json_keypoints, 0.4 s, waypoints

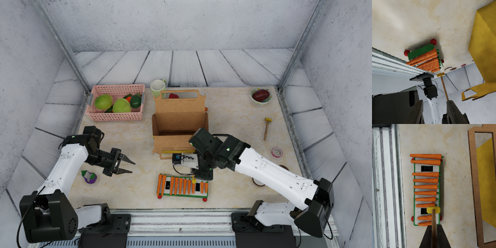R 151 -51 200, 8 43 -90, 100 -7 6, 6. L 182 195 160, 0 -72 -70, 91 -30 30, 30. Camera -140 -36 950, 55 1 -83, 0 -100 -2
{"right": {"points": [140.8, -103.2, 308.0, 137.5, -50.1, 199.6, 163.8, -51.9, 201.1]}, "left": {"points": [182.0, 281.0, 243.9, 204.3, 187.4, 167.9, 158.9, 202.2, 152.9]}}

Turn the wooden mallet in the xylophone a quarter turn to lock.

{"right": {"points": [134.8, -114.6, 290.3, 125.8, -65.1, 180.9, 145.8, -65.7, 180.8]}, "left": {"points": [182.5, 281.0, 243.9, 205.1, 187.4, 168.0, 159.6, 202.2, 152.8]}}
